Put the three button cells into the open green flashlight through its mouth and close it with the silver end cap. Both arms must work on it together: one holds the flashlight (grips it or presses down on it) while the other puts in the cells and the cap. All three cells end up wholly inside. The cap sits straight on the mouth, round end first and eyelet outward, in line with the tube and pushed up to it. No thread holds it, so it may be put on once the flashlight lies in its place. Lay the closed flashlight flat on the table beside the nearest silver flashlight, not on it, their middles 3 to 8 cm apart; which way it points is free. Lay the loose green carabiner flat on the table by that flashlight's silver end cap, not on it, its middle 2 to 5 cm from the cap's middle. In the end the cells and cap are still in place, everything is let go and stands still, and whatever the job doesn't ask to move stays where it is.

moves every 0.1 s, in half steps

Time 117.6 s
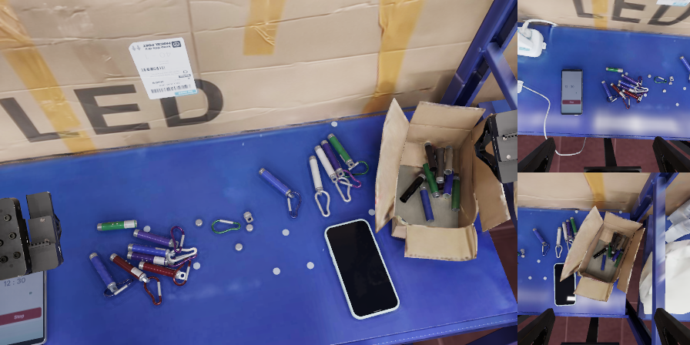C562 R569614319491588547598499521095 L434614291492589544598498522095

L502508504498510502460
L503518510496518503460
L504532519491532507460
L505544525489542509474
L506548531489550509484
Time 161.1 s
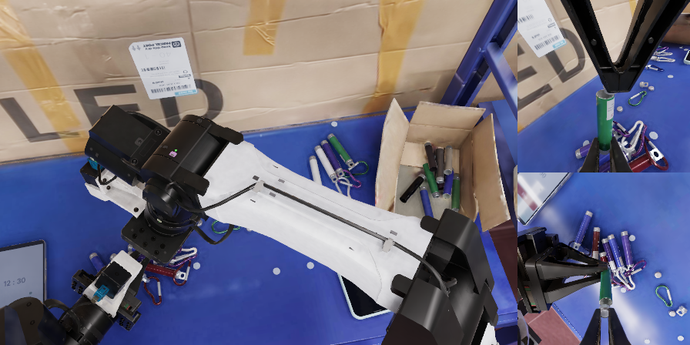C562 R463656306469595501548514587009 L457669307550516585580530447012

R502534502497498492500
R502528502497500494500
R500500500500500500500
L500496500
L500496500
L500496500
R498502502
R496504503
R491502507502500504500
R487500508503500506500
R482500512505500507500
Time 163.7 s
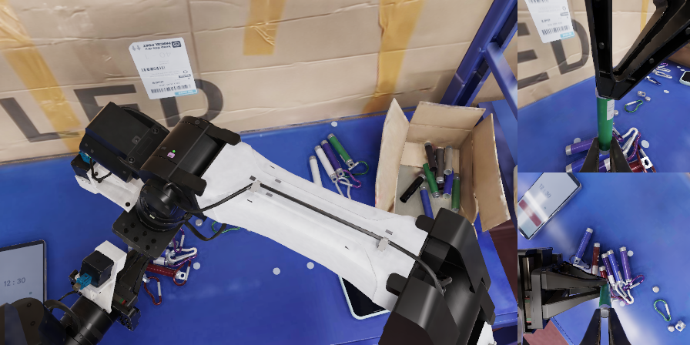C562 R458655308463593505547514587009 L457669307550515585586507449012

R498512504 L502504498
R498512504 L502502498
R498512504 L502504498
R498512502 L502504498
R498512502 L500502498
R498514504 L500504496
R498514502 L502504496
R498514502 L502504496
R498512504 L502504496
R498514502 L502504498
R498514502 L502504498
R498514502 L502504498
R498514502 L502504498
R498514502 L502504498
R498514502 L502502498
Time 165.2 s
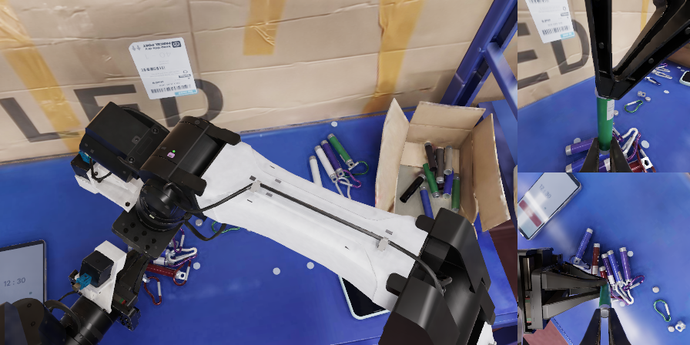C562 R458655308463593505547514587009 L457669307550515585586507449012

R498514502 L500502498
R498514502 L500502498
R500514502 L502502498
R500512502 L502502498
R500512502 L502502498
R502512502 L500502498495500495490
R502514504 L500502498493500491490
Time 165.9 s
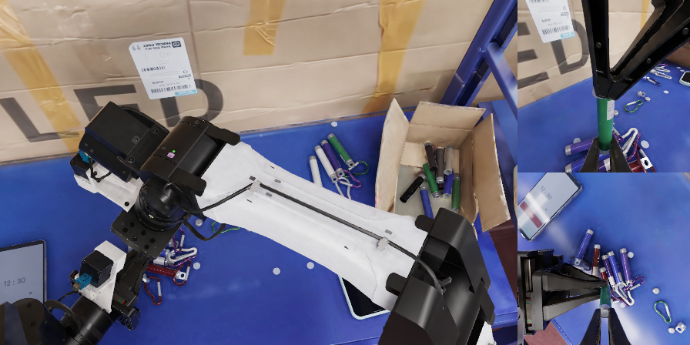C562 R458655308463593505547514587009 L457669307550515585586506449012

R502512504 L500502498490500487490
R502512504 L502502498490498485490
R502512504 L500502498491498489490
R502510502 L500500500495500493490
R504514502
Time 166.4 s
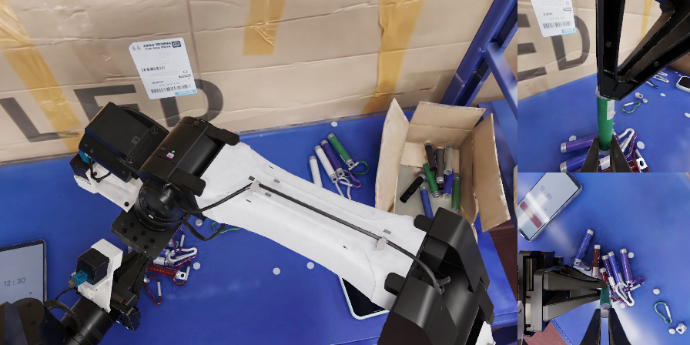C562 R458656308463593505547514587009 L457669307550516585586499449012

R504516502
R504516502
R504514502
R504512502 L500496500
R504512502 L500494500
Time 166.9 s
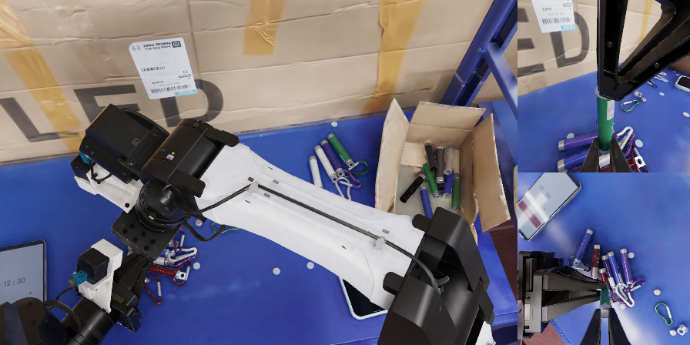C562 R458656308463593505547514587009 L457670307551517585586497449012

R504510502 L498494502
R504510502 L498494502
R502510502 L498494502
R502508500 L498492502
R502508498 L498492502
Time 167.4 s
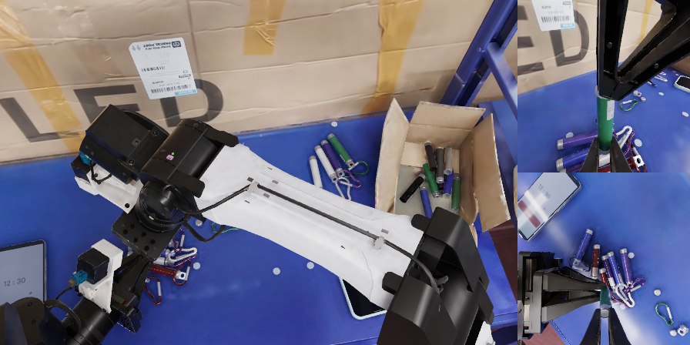C562 R458657308463593505547514587009 L457670306551517584586496449012

R502508498 L498492502
R502508500 L498492502
R502506500 L498492502
R502506500 L498492502
R502506498 L498492502
R502506498 L498492504
R502506498 L498492504
R502506498 L498492502
R502506500 L498492502
R502506500 L498492504
R502506500 L498492504
R502506498 L498492502
R502506498 L498492504
R502506498 L498490504
R504506498 L498490504
R504506500 L498490504
R506506499498500496500 L498490504
R510506497497500494500 L498490504
R513506493497500494500 L498490504
R517506494495500491500 L498492504
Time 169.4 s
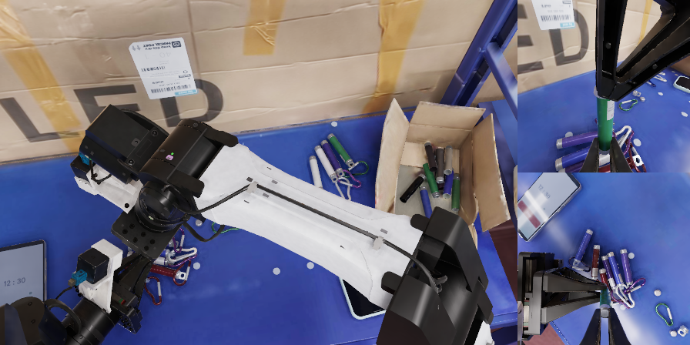C562 R458657308463593505547514587009 L457670306551517584586495449011

R515506492495500491500 L498492504
R515506494495500491500 L498492504
R513506495497500494500 L498492504
R513506493497500494500 L498492504
R513506493497500494500 L498494504
R513508493497500494500 L498494504
R515508494497500494500 L498494504
R515508494497500494500 L498494504
R515508494497500492500 L498494504
R515508494497500492500 L498494504
R515508494497500494500 L498494502
R515506494497500494500 L498494504
R513508493497500494500 L498494502
R515508494497500492500 L498494502
R515508494497500492500 L498494502
R515508494497500494500 L498494502
R515506494497500494500 L498494502
R515508494497500494500 L498494502
R515508494497500492500 L498494502
R515508494497500492500 L498494502
R515508494497500492500 L498494502
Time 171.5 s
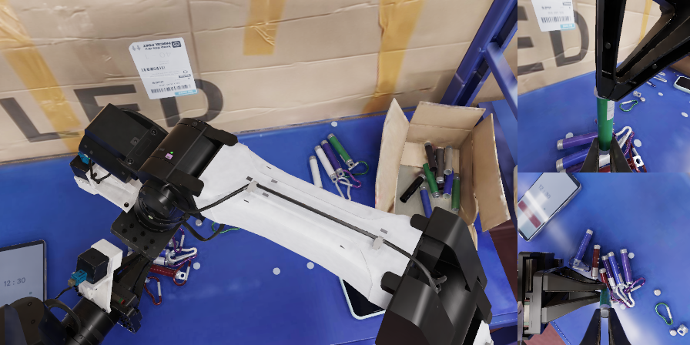C562 R458656308463593505547514587009 L457670306551517584586496449012

R515508494497500494500 L498496502
R515508494497500494500 L498496502
R513508493497500494500 L498496502
R513508493497500494500 L498496502
R511502495497500494500 L498496502
R511496495497500494500 L498496502
R508486497497500494500
R506482497497500494500
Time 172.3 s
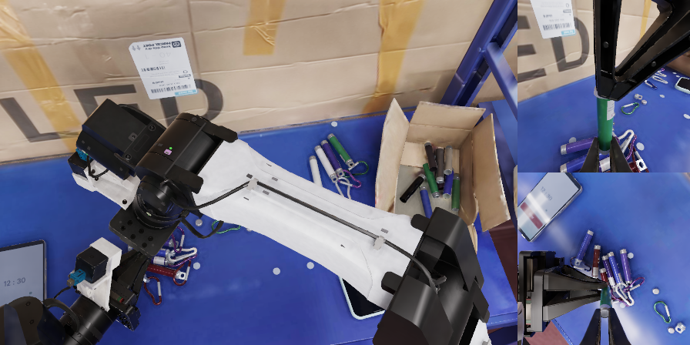C562 R458655309464593505547514587009 L457668307551515585586499448011

R509478495497500494500 L500506498507502513490
R511474493497500494500 L500510496513504528490
R511478493 L503514494511504525490
R513482493 L503516494509504525490
R515486492 L505520493507504525490
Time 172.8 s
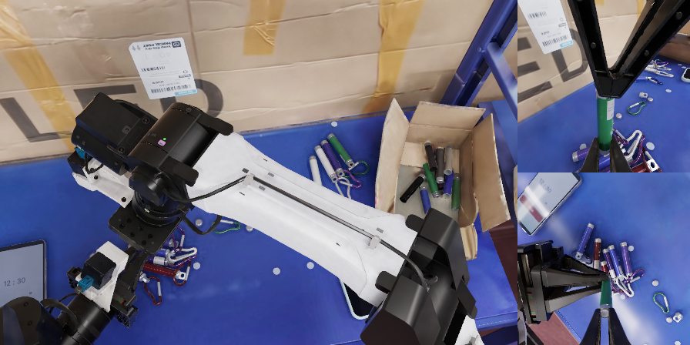C562 R459654308468595502547514587009 L456667308551513585584517448011

R517486492502500500500 L505520493509504527490
R515482492 L505516495509504523490
R517480492 L505514495504502517490
R519480492504498500500 L505514495501502508490
R517478494 L505514495
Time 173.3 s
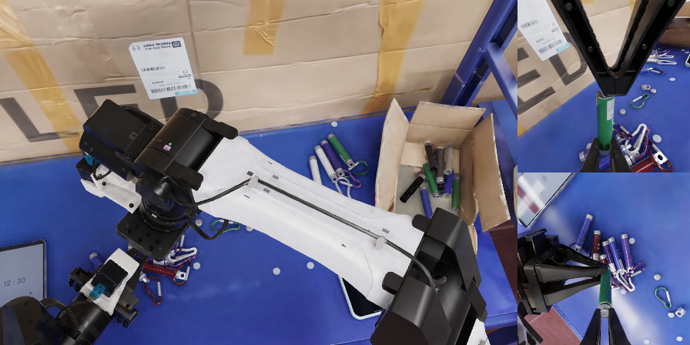C562 R462655306470595501548514587009 L456668307550514585580530448012

R510476497506498503500 L507514495
R510476499 L507514495494500499490
R510476499 L507514495494500497490
R510476499 L507514495492500497490
R510476499 L507514495492500497490
R510476499 L507514495492500497490
R510476499 L505514495492500497490
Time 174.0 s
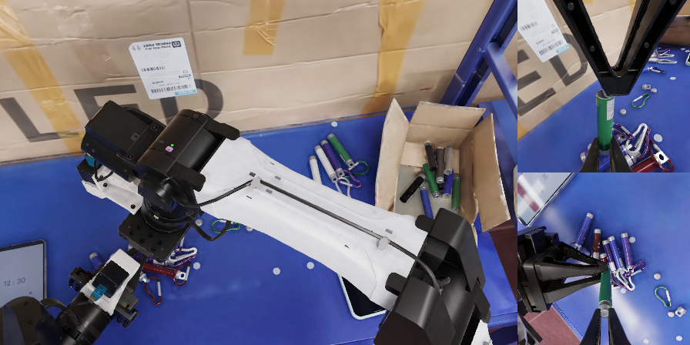C562 R462655306470595501547514587009 L456667307550514585579532448012

R508476501 L505514495492500497490
R506476503 L507516495493500495490
R506476501 L507516495493500495490
R504476500 L505516495493500495490
R504476502 L505516495493500495490
R506476503 L505516495493500495490
R506476503 L507516495493500495490
R504476502 L507516495493500495490
R504476500 L505516495493500495490
R504476500505500505500 L505516495493500495490
R504476502 L505516495493500495490
R504478502 L505516495493500495490
R502476502505502505500 L507516495493500495490
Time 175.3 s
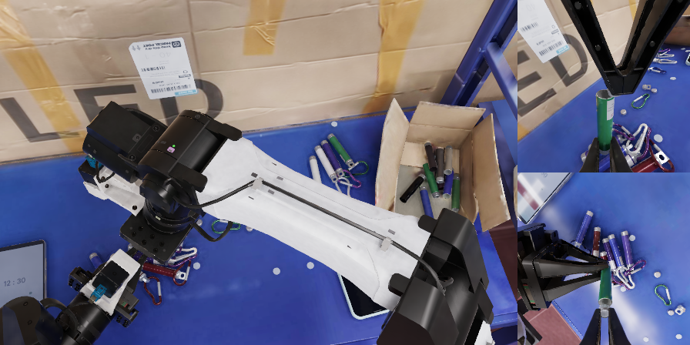C562 R463655306470595501547514587009 L456667307550514585579532448011

R502476504505500505500 L507514495493500495490
R502474504505500505500 L505512495492500497490
R502472504505502505500 L503512494494500497490
R500472504505500505500 L503512494494500497490
R500472504505500505500 L505512495494500497490
R500472504505500505500 L505512495494500497490
R500458504509502507500 L505512495494500497490
R498444504513502510500 L505512495494500497490
R498446504511502509500 L505512495494500497490
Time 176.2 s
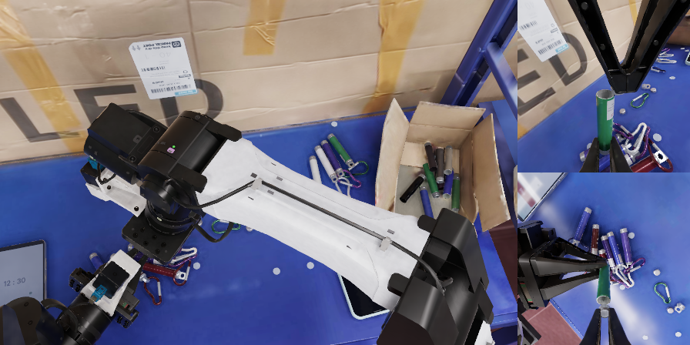C562 R464655306471596501547513587009 L456668307550514585579532448011

R496446503511500511500 L504510497494500497490
R494446503511500511500 L502510496494500497490
R492446503511500511500 L500508498
R492446503511500511500 L500508498
R492446503510500513500 L502508498
R491446505510500513500 L502508498
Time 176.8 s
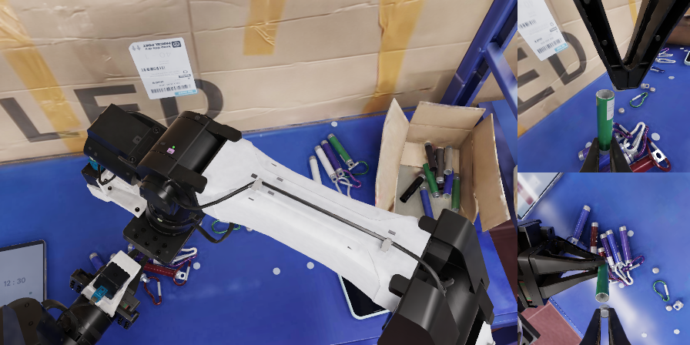C562 R464655305472596501548513587009 L457668307551515585579531448011

R491446505510500513500 L500508498
R491448505510500513500 L500508498
R491448505508500513500 L500508498
R491448505508500513500 L502508498
R491450505508500513500 L502508498
R491450505508500513500 L502508498
R491450505508500513500 L500508498
R491448505508500513500 L500508498
R491448505508500513500 L500508498
R489452505509500511500 L500506498
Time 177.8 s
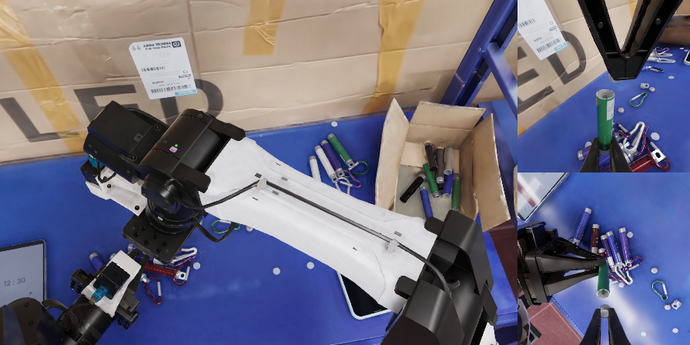C562 R464653305471596502547513587009 L457668307551515585579531447011

R491460505509500511500 L500506498
R492464503507500509500 L500506498
R494468503507500509500 L502506498
R494470503507500507500 L500506498
R494470503507500507500 L500506498
R494470503507500507500 L500506498
R494470501507500509500 L502506498
R494470501507500509500 L502506498
R494472501505500507500 L500506500
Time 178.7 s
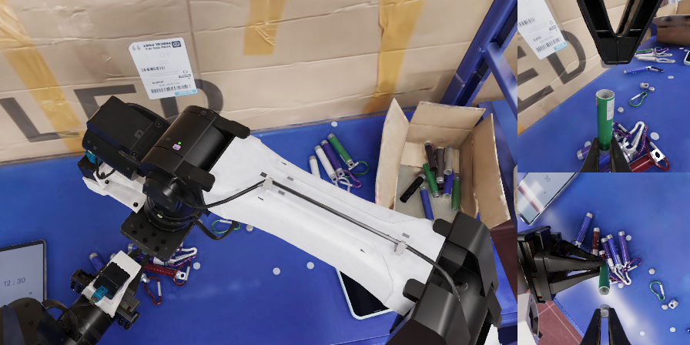C562 R464651306469595504547512587009 L457668307551515585579530447011

R494480501503500506500 L500504500
R494486501 L500506500
R494486501 L500504500
R492492503 L500504500
R490498503502500502500 L500504500
R490502503 L500504500
R488508503 L500504500
R488516503500500500500 L500504500
R490522503500500498500 L498504500
R492528503498500496500
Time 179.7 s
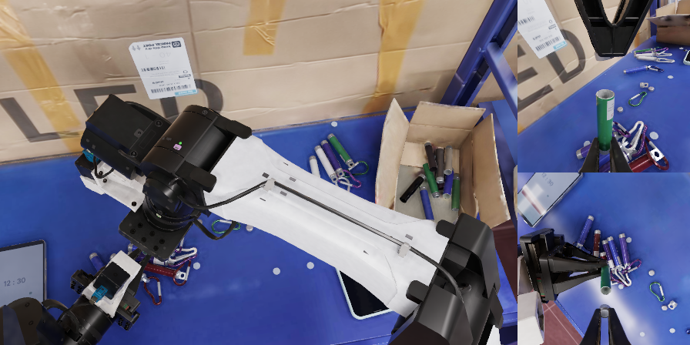C562 R463650306468595504547512588009 L457669307551515585580530447011

R492534503
R492538503497500494500
R492544503497500492500
R492550503495500491500
R492550503495500491500
R494544503497500492500
R494544503497500492500
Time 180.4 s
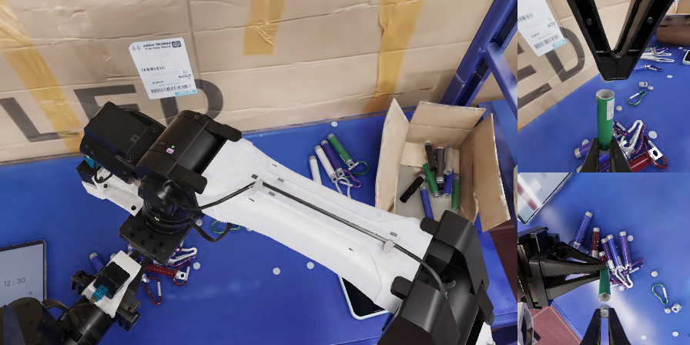C562 R463654306471596503547512587009 L457669307551516585580529447011

R494538503497500494500
R494534501497500494500
R494528501
R494526501
R494524501
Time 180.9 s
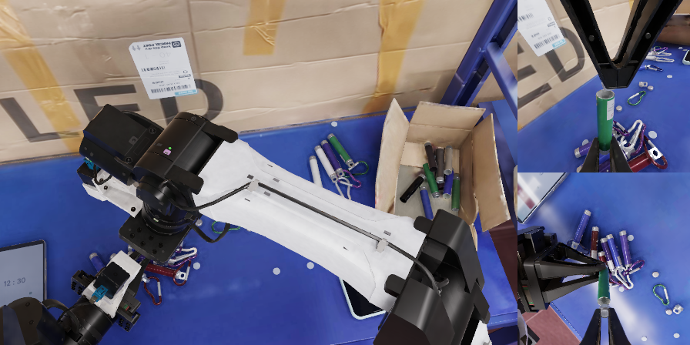C562 R463655306471596502547512587009 L457669307551516585580529447011

R494526501
R494526501
R496526502
R496526502
R496526500
R496526500
R496526500
R496526500
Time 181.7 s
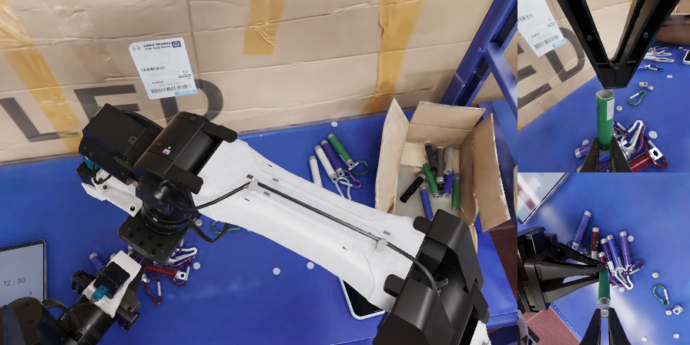C562 R462656306471596502547512587009 L457669307551516585580529447011

R496526500
R498524500
R500516500
R500514500
R500514500
R500514500
R500514500
R500514500
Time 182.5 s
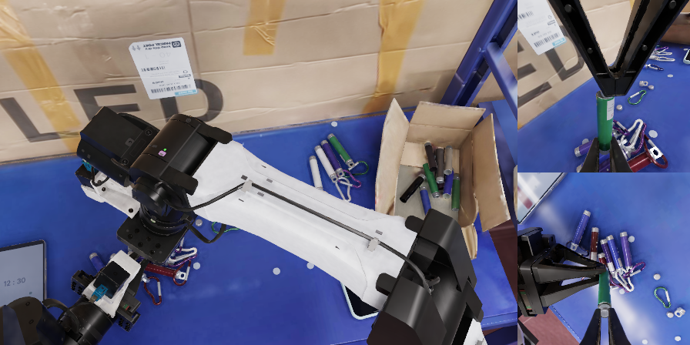C562 R462657306472596502547512587009 L457670307550517585580528447011

R502514500
R500500500500500500500 L502496500
L502496500
L502496500
hold
R498502502
R496504503
R491504505502500502500
R489502507503500504500
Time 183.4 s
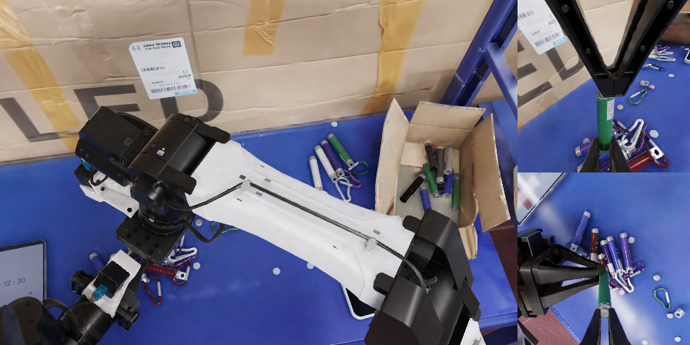C562 R461657306472596502547512587009 L456670307550517585580528447011

R491502507
R491504505
R494504503
R496504503
R496504503
R496504503
R496504503
R496504503
R496504503
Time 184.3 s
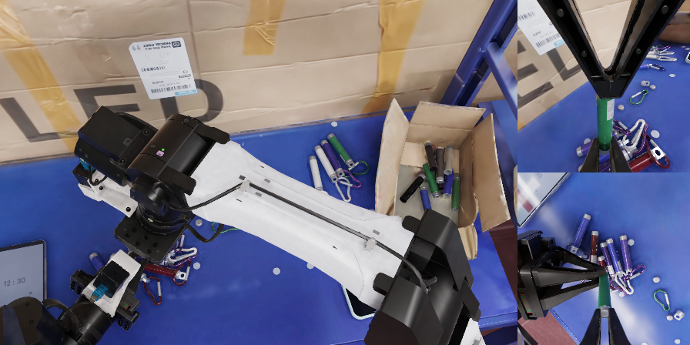C562 R461657307471596503547512588009 L456669307550517585580529448011

R496504503
R496502503
R496502503
R493502505 L502498498497500492490
R491502507502500504500 L502498498492498483490
R489502509 L502498498489498476490
R487504508503500506500 L502498498485496472490
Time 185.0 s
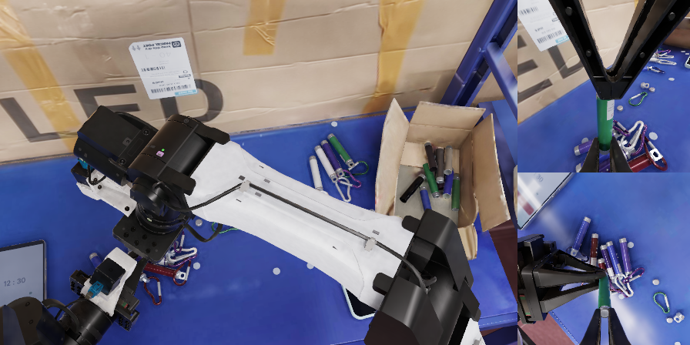C562 R460657307470595504547511588009 L456669307549516585583522448011

R487504508 L502498498483496470490
R487506508 L504498498483496470490
R491506507 L502498498488498478490
R496508503 L502498498493498487490
R498510504 L502500498497500494490
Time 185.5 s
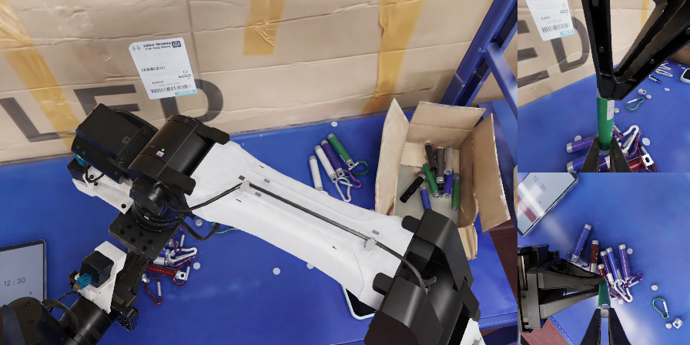C562 R458656308468594505546511588009 L456669307550516585586507449011

R498510502
R498510502
R500510502
R500510502
R500510502
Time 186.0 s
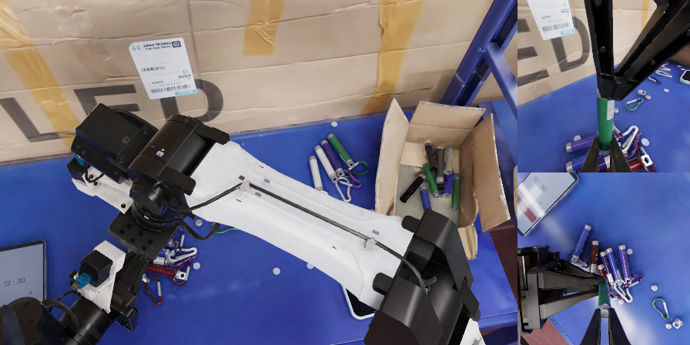C562 R458656308468594505546511588009 L456669307550516585586506449012

R500510502
R500510502
R500510502
R500510502
R500508502498500500513
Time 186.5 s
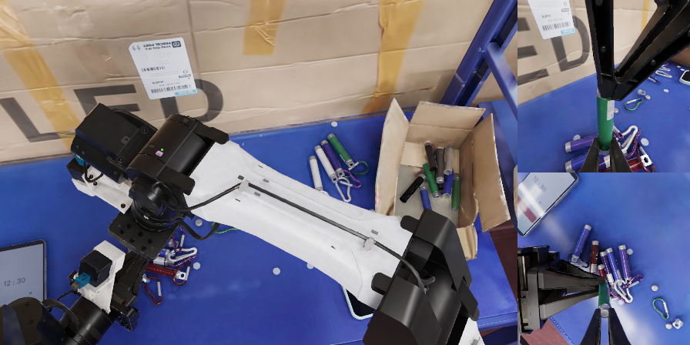C562 R458656308468595505547511588011 L456669307550516585586505449011

R500508502500500500513
R498508500500500500509
R498506498
L496510502494496497490
R504490498 L494514501492494497490
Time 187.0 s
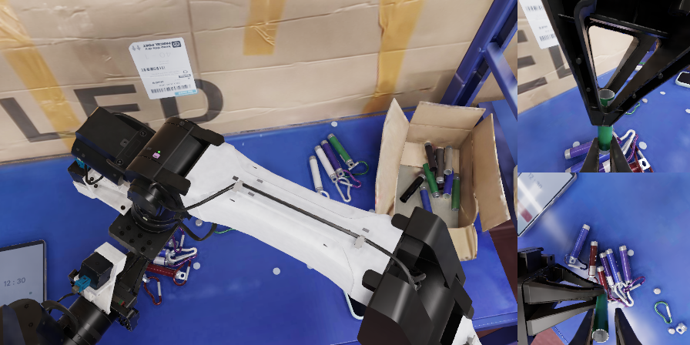C562 R458659309468595504547512588021 L457667307552513584584508447011

R506482499 L494514501492494497490
R508474497 L494514501492494497490
R512464497 L494516501490494497490
R517452496 L494516501490494497490
R519440496 L494516501490494497490
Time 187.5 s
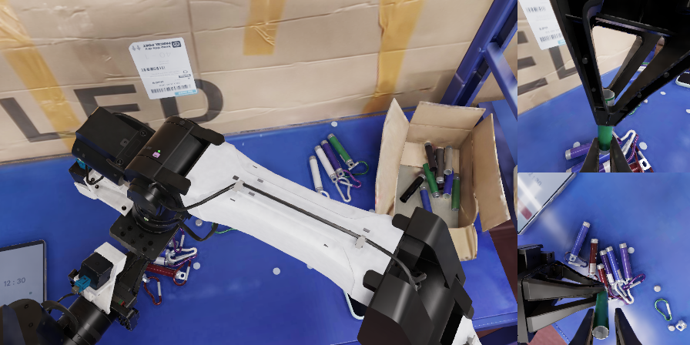C562 R458658308469595503547512588021 L457667307552513584584509447011

R518430498 L494516501491494495490
R520428498 L494516501491494495490
R523426497 L494516501490494497490
R536436520504502502500 L494516501497496508490
R549444546506502499500 L494518501504498519490
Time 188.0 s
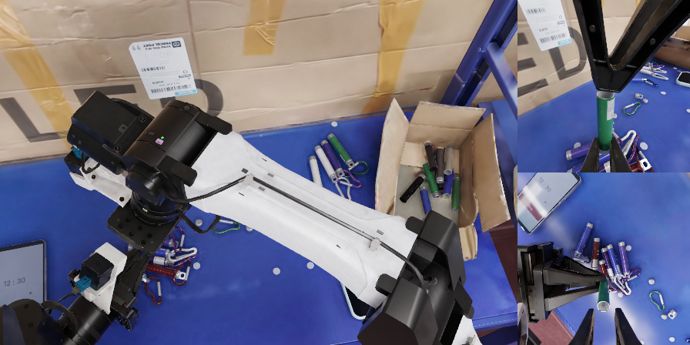C562 R460651309469595504547511588021 L457667307552513584584512447011

R556470567508506497500 L494516501509498525490
R555496575509506495500 L494516501511500529490
R549520562509506493500 L494516501509500527490
R533544540509504493500 L494518501504498519490
R523560527511504495500 L494518501499496510490
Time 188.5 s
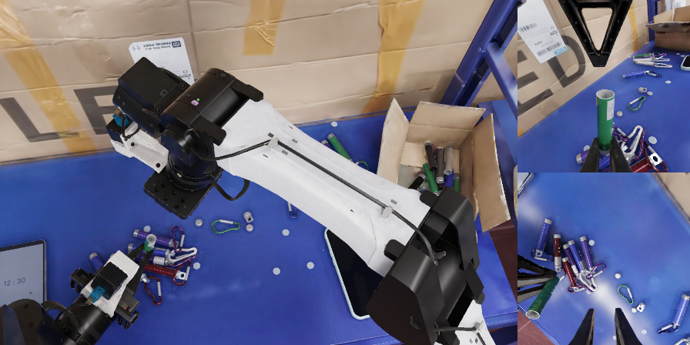C562 R470658321475597507553507585021 L457667307552513584579530447012

R515558524512504499500 L494518501494496503490
R505542525515504506500 L494518501492494501490
R497520528519504510500 L494518501492494499490
R493506525521502513500 L494518501490494499490
R493496525519502512500 L494518501490494497490
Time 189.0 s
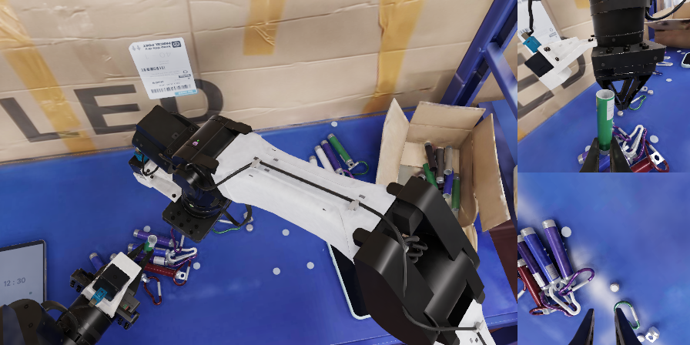C562 R473678322481598508554504584021 L457667307552513584578532447011

R491476521517502512500 L494518501490494497490
R490470519515502512500 L494516501490494497490
R492472515513502512500 L494518501490494497490
R499478510509502509500 L494518501490494497490
R501478508509502507500 L494516501490494497490
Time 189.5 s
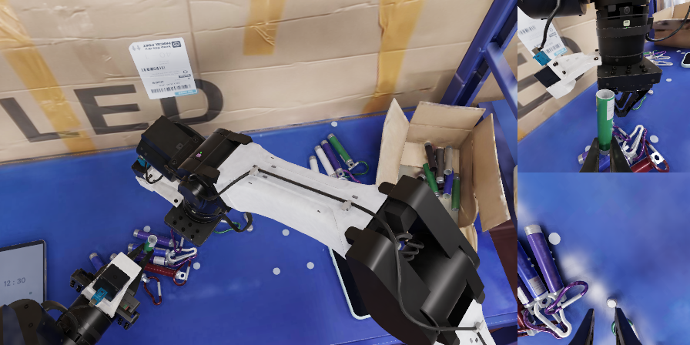C562 R472682323479597511554502584021 L457667307552513584578532447011

R499474510509502507500 L494516501490494497490
R499476510507502507500 L494518501490494497490
R499478508507502507500 L494518501490494497490
R499482506505500507500 L494516501490494497490
R502480504505500505500 L494516501490494497490
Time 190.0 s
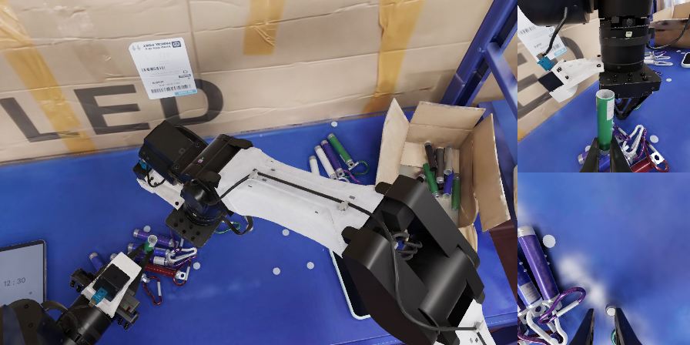C562 R472684323478597513554501584021 L457667307552513584578532447011

R501474506505500505500 L494518501490494497490
R501472506505502505500 L494518501490494497490
R502472504505502505500 L494516501490494497490
R504474502 L494516501490494497490
R504472502 L494516501490494497490
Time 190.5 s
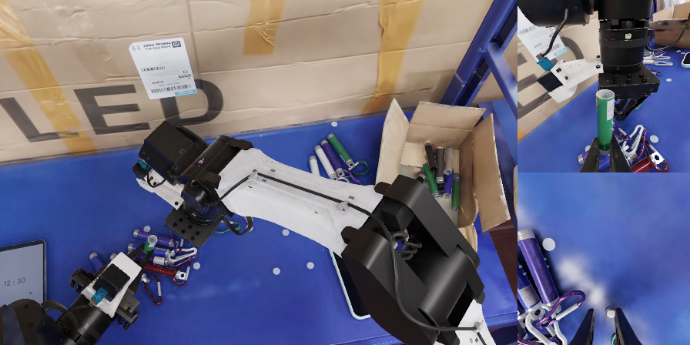C562 R471684324477596514554501584021 L457667307552513584578532447011

R506472503 L494518501490494497490
R506472503 L494518501490494497490
R504470502 L494516501490494497490
R504468502 L494516501490494497490
R504468502 L494516501492494497490
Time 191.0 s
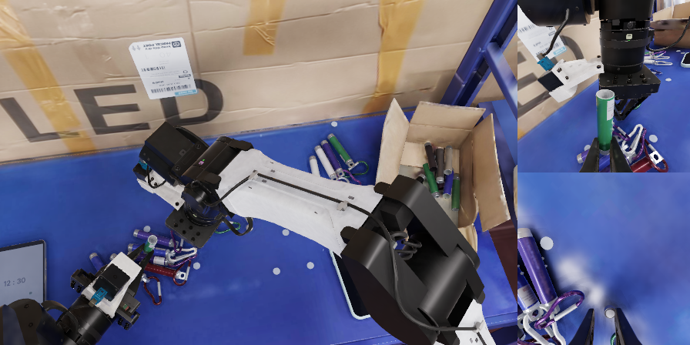C562 R471685324477596514554501584021 L457667307552513584579531447011

R503468504 L494514501492494499490
R503468504 L494514501492494499490
R503468504 L494514501492494499490
R502468502 L494512501492494499490
R502468502 L494512501492494497490
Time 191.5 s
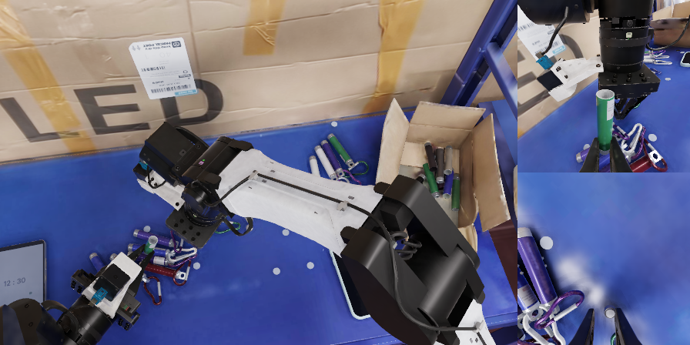C562 R471685324477596514554501584021 L457668306552514584579531446011

R503468504 L494512501494494499490
R503468504 L494510503494494499490
R503468504 L494510503494494499490
R502468502 L494510503494494499490
R502468504 L494510503494494499490
R502468504 L494512501494494499490
R502466504 L494510501494494499490
R502468502 L496508502496496500490
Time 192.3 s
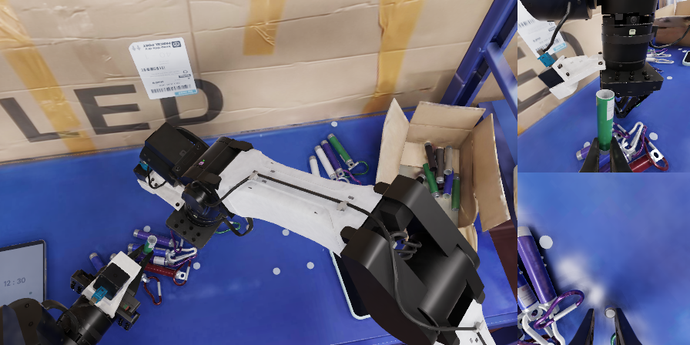C562 R472685324477597513554501584021 L457668307551515585579530447011

R502468504 L496506502
R502468502 L498506500
R500466504 L498506500
R500466504 L498506500
R503470506504502502500 L498506500
R509474507 L498506500
R513478508500502500500 L498504500
R513478508 L498504500
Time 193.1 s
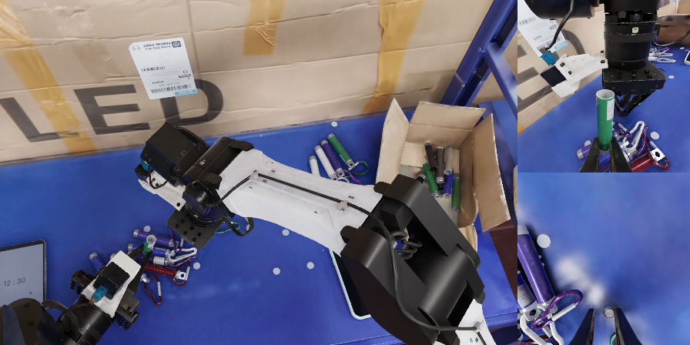C562 R472685324478597513554501584021 L456669307550515585580530448011

R513484506
R510490503500502498500
R506490503
R508494501
R508500499498500498500
